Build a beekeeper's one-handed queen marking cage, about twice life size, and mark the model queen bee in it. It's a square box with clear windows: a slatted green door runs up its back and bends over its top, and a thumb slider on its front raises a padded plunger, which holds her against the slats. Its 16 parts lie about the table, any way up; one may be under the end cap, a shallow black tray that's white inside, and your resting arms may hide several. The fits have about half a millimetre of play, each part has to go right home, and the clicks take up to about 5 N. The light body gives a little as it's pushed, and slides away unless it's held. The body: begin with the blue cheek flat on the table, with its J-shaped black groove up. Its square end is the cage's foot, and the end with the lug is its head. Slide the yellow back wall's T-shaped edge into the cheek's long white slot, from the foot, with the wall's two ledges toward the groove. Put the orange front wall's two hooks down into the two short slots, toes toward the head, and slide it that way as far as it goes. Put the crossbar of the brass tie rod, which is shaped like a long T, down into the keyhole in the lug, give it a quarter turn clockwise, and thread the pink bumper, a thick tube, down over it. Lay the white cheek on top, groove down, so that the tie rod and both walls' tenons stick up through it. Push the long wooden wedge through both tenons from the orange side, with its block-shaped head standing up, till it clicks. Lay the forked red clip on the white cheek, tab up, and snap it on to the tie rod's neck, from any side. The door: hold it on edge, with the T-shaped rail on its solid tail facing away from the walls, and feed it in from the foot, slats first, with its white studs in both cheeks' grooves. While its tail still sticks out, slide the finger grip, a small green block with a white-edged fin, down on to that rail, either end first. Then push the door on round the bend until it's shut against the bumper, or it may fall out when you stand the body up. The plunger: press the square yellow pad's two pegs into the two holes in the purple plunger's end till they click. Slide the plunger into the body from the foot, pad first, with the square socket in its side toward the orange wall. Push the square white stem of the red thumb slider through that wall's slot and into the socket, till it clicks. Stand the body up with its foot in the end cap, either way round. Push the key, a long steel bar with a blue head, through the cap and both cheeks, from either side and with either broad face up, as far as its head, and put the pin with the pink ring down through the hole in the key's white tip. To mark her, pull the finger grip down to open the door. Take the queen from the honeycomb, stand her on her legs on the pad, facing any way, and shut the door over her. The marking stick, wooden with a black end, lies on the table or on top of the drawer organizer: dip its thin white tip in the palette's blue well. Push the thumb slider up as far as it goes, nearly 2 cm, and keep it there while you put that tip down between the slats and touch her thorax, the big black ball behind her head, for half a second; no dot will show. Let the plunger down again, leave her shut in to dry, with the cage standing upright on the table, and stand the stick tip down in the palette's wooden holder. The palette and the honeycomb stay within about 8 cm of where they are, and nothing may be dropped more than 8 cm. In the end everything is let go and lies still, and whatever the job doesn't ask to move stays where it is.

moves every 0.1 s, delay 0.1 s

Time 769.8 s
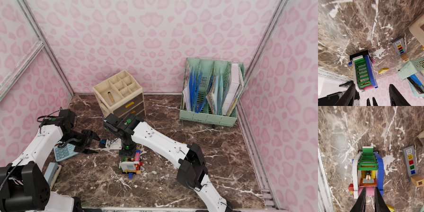C550 R463686335483599504502496600016 L427691346554584510521475594053

R502513499496500497500
R502513499496500497500
R500512499497499497500
R500508498498499498500
R499502499
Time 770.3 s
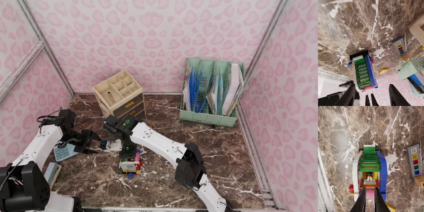C550 R463690335487599501502499600016 L427691346554584510521475594053

R499497500
R499497500
R499497501
R499498501
R499498501
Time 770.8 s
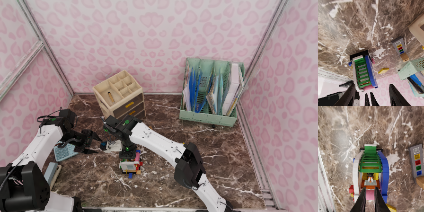C550 R463690334487599500501500600016 L427691346554584510521475594053

hold
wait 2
R509494501500505501500 L510509495496496502500
R519488503501509502500 L521518489492493504500
R521487502501510502500 L523519487491493504500
R530483505503515505500 L525518486491490505500
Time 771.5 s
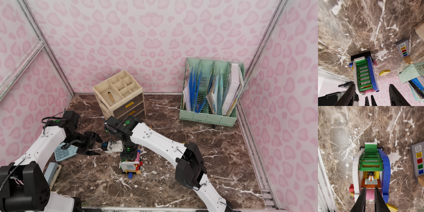C550 R466691334489599500504501600016 L431695343552585506520481596053

R535484506504519506500 L524518489491487505500
R531489505504517505500 L519516490493488505500
R531490508505519506500 L522518489492487505500
R531493510506521507500 L523520489491485506500
R530496508505519505500 L520517491492487505500
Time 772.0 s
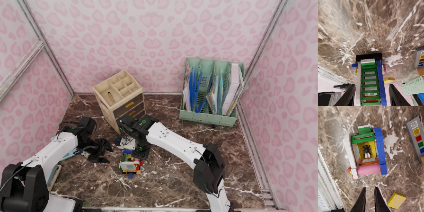C550 R479688334486599503522500598016 L440703337546589500511495599053

R532493510506520505500 L517519495495490503500
R533492511506522506500 L514522500498492502500
R530495508505518505500 L510521500498494502500
R533494509505520505500 L507514500499496501500
R535495509506521505500 L503505502500497501500
